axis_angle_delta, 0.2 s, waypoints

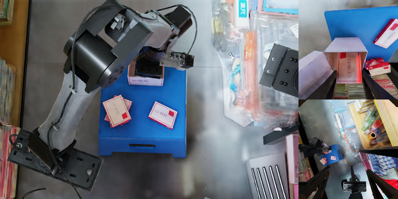R 277 -175 783, 46 0 -89, -1 -100 0, 92. L 325 125 370, -3 15 -99, -96 -27 -1, 57. Camera -9 0 1459, 22 7 -97, 34 -94 1

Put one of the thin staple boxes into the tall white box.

right position: 0.0 0.0 0.0
left position: 1.1 -0.5 0.3; rotation: -0.48 -0.88 -0.05 3.0; gripper: 4.2
